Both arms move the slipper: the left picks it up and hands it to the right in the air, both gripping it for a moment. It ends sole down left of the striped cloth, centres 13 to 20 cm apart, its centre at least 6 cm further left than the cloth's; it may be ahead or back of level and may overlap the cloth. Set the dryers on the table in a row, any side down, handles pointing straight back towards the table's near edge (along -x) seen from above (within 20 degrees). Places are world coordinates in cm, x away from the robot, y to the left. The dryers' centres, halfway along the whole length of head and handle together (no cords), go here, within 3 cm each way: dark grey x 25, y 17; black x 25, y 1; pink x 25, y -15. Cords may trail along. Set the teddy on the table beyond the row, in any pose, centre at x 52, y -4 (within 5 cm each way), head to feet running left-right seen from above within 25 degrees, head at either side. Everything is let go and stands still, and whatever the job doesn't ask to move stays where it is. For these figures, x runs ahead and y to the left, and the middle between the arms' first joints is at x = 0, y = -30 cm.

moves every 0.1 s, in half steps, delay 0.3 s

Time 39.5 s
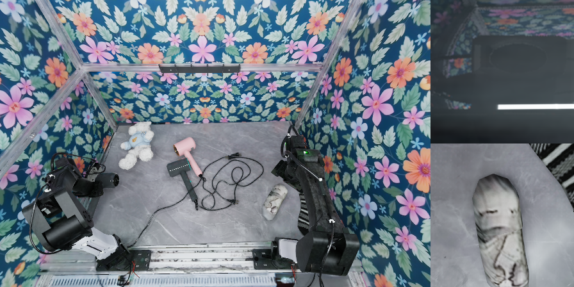C552 R575679345518597518570500429089 L365709340498598519600503497033

L499508534518512496490
L503514532519510494490
L506520527517506491490
L508524523515506491490
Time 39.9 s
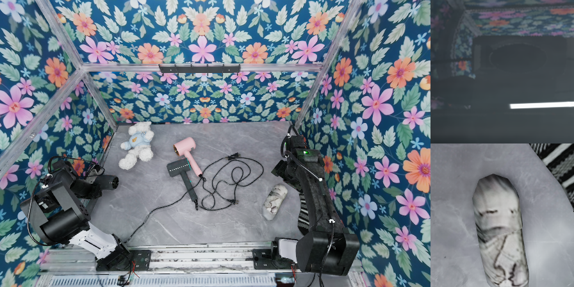C552 R575679345518597518570500429089 L361712341500598519599503488033

L510526519513504491490
L512526517513506491490
L512522517513504491490
L512516517513504491490
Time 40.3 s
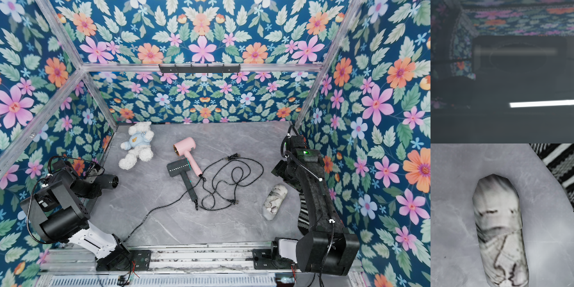C552 R575679345518597518570500429089 L360714343499598521599504487033

L512512517513504489490
L512510517513504489490
L515510515511504489490
L515510515511504491490
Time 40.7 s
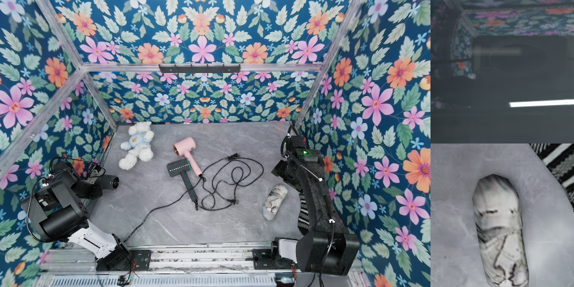C552 R575679345518597518570500429089 L360715343499598522599505486033

L515510515511504491490
L515510515511504491490
L515510515511504491490
L515510515511504491490
L515508513511504491490
L513506511509504491490
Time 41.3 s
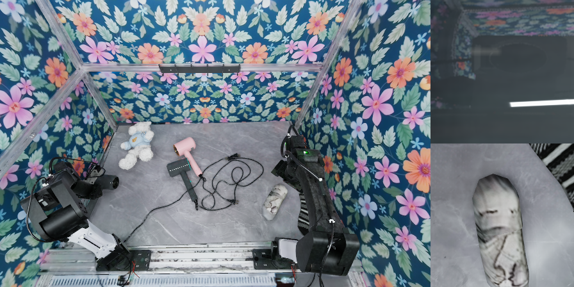C552 R575679345518597518570500429089 L360716343499598522599504486033

L509504507505504494490
L506502505503502494490
L506502503
L506502503
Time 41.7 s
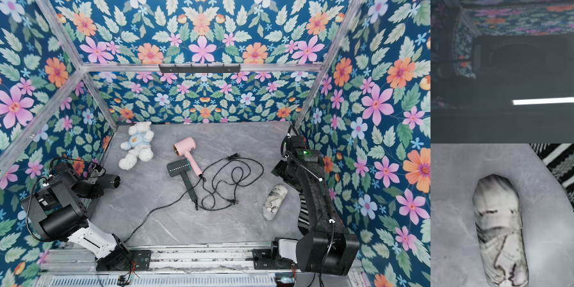C552 R575679345518597518570500429089 L361716344501597526599503485033

L506502503
L506502503
L506502503
L504502500
L504500500
L504500498
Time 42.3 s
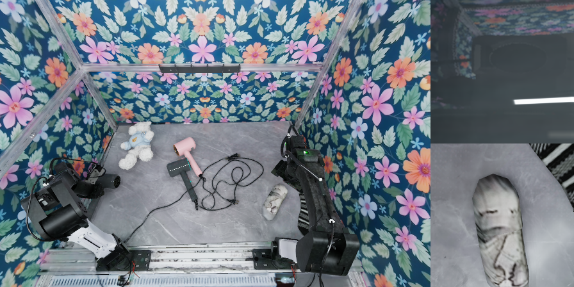C552 R575679345518597518570500429089 L361717345502596526599502485033

hold
L504500498
L504508498
L504514498
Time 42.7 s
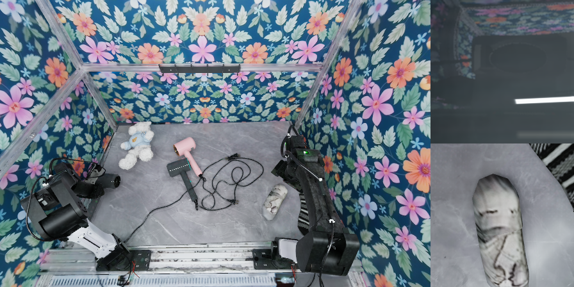C552 R575679345518597518570500429089 L361717345503596527599501485033

L504514498500500498540
L504514496498500500540
L505512494498500500533
L505512490
L507512491
L507512489
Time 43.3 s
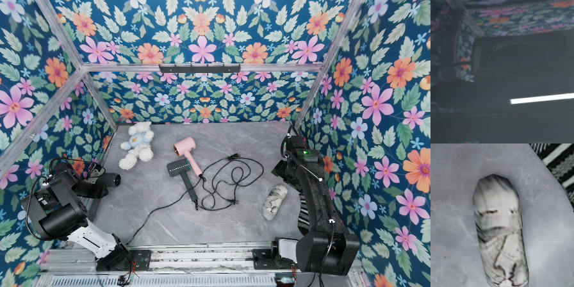C552 R575679345518597518570500429089 L361717346503596529599502484071

L507510489
L507486485494498497500
L506460480494498497500
L512418477494498497500
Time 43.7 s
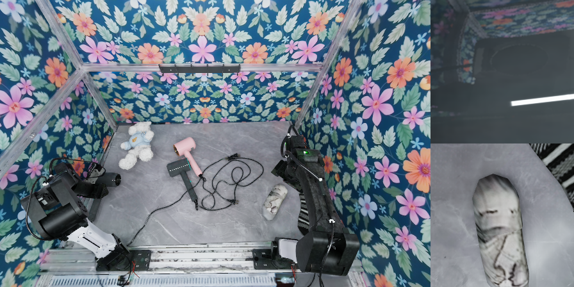C552 R575679345518597518570500429089 L360717346503596529599502484072

L514378477
L542386484498492502500
L572418484496486498500
L594458482491482493500
L598478485487476493500
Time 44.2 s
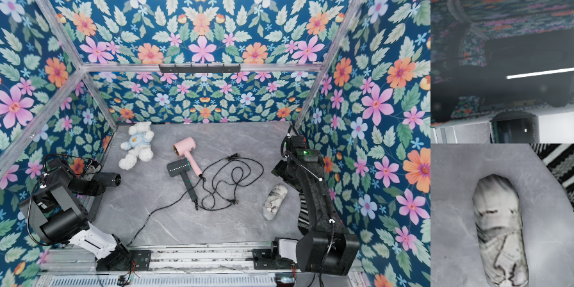C552 R575679345518597518570500429089 L360706346502595530599503484072

L592488484486470497500
L586488486488468499500
L581486487490466501500
L575484489492464501500
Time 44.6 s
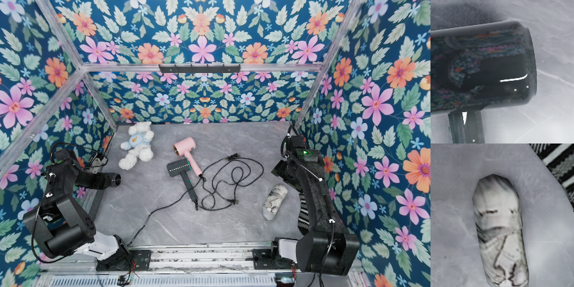C552 R575679345518597518570500429089 L372697348503595532599502485072

L573486489492464503500
L573488489492464503500
L571488488491464505500
L567486492493462505500
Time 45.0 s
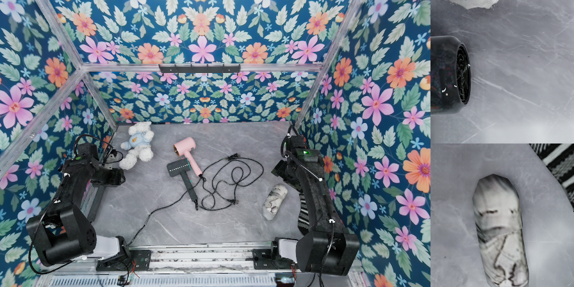C552 R575679345518597518570500429089 L390694351502595530600500492072

L565484496497462508500
L562480504499462508500
L562480508501462508500
L559486509499462508500
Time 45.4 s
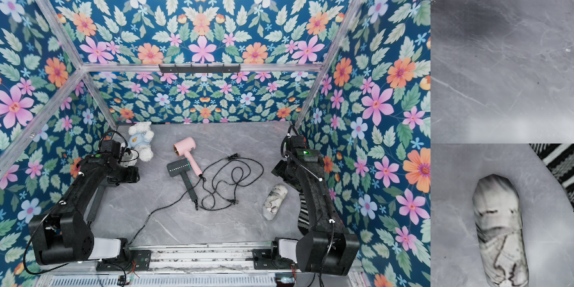C552 R575679345518597518570500429089 L406693351502596526600498500072

L560494507499462510500
L560496507499462510500
L559498509499462510500
L559498511501462510500
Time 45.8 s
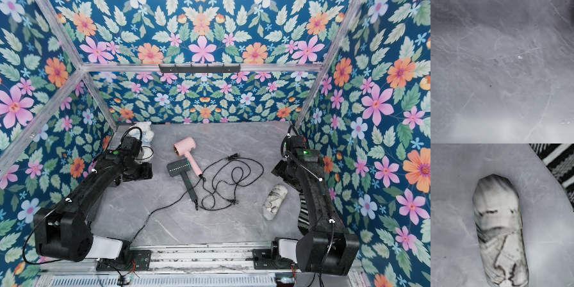C552 R575679345518597518570500429089 L421691353500596526600498509072

L559498511501462510500
L559500511503464510500
L559498511503464510500
L557500511503466512500
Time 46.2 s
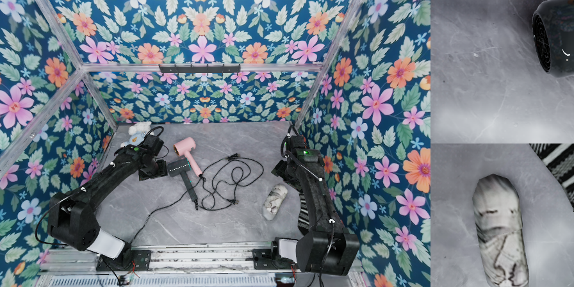C552 R575679345518597518570500429089 L435692356497597524598498518072

L551500511503466512500
L541500508503470512500
L528498507503472514500
L516498503503476514500
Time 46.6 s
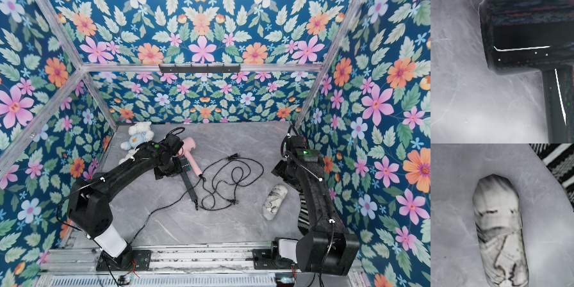C552 R575679345518597518570500429089 L448693358495597523596498527072

L508498503503478514500
L496498500503482514500
L494496499503484514500
L494496499503486514500
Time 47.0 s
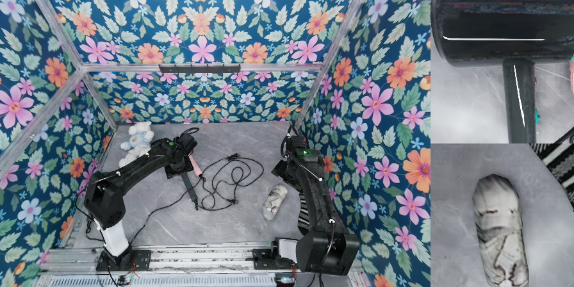C552 R575679345518597518570500429089 L459694360493597523594498535072

L496496500505488514500
L496498500505488514500
L494498499505488514500
L494496501505490514500
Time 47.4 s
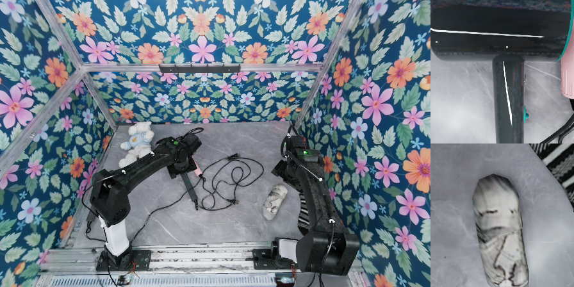C552 R575679345518597518570500429089 L463694361492597522592499539072

L488496501503490514500
L484496501503492514500
L480496498503492514500
L478498498503492514500
